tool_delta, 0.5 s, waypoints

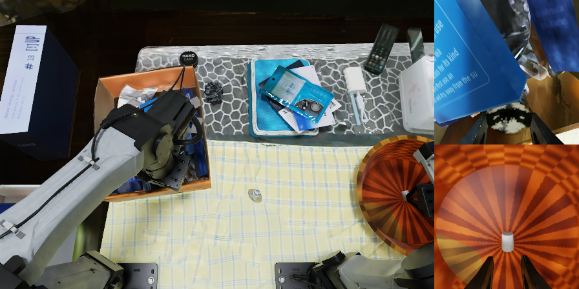R 452 663 121, -3 98 20, 98 0 17, 32. L -109 625 159, 0 100 -1, 95 -1 -31, 46. Camera 719, 0 94 35, 100 0 0

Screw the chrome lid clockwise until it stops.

R500500500500500500499 L502498491501501481518
